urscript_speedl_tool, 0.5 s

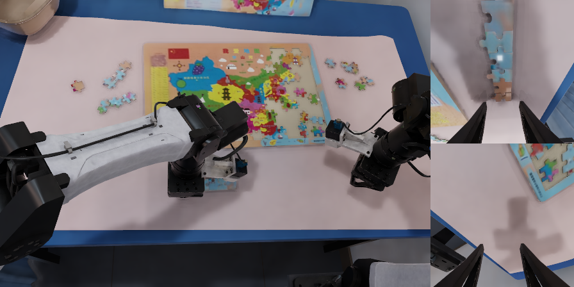R 385 629 241, 0 100 0, 53 0 85, 60. L 16 675 217, -3 100 -3, 5 -2 -100, 53. Camera 700, 11 90 41, 99 -12 0

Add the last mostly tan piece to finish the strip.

speedl(in_tool([0.000, 0.000, 0.000, 0.00, 0.00, 0.00]), a=5) # right
rq_move(94) # right
speedl(in_tool([-0.069, -0.057, -0.031, 0.00, -0.01, -0.53]), a=5) # left
rq_move(112) # left
